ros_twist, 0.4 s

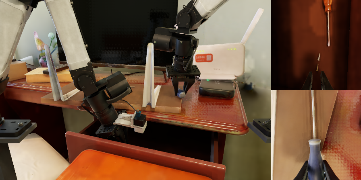R 203 -141 247, 25 -1 -97, 0 -100 1, 27. L 94 53 113, 10 -40 -91, -91 33 -25, 17. Camera -436 -8 464, 95 4 -31, 3 -100 -2

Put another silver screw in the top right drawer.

right_twist: {linear: {x: -0.057, y: -0.029, z: 0.170}, angular: {x: -0.01, y: 0.03, z: 0.18}}
right_gripper: {position: 0.000}
left_twist: {linear: {x: 0.009, y: 0.015, z: 0.227}, angular: {x: 0.01, y: 0.00, z: 0.01}}
left_gripper: {position: 0.016}
